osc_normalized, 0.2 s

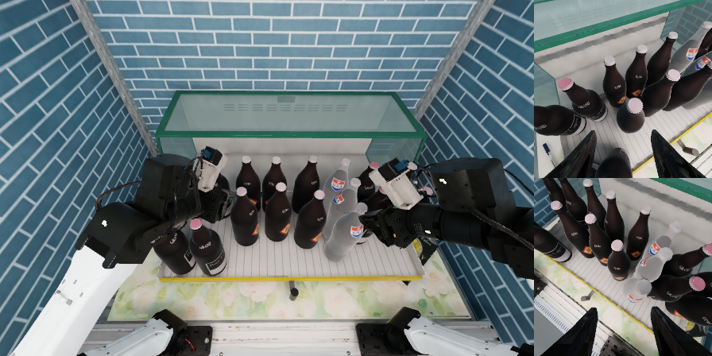R 192 -175 387, 58 39 -71, 56 -83 1, 59. L 267 165 363, 72 -38 -58, -48 -88 -1, 60. Camera -61 61 798, 65 -2 -76, -1 -100 1

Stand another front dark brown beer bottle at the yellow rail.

[0.000, 0.000, 0.000, 0.000, 0.000, 0.000, -0.29, 0.059, -0.066, 0.011, 0.003, -0.009, -0.021, -0.30]
